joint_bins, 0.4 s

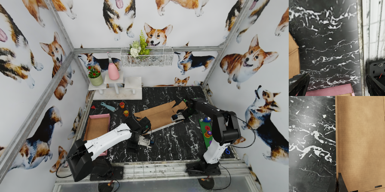R joints 6 103 71 -58 -30 -104, 310 -185 78, -6 49 -87, 94 32 12, 3. L joints -52 81 63 -74 2 51, 133 124 127, -3 0 -100, -97 23 3, 90. Camera -121 78 895, 65 -3 -76, -4 -100 0

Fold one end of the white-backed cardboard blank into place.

163 76 75 154 133 177 0 128 129 128 127 128 129 255
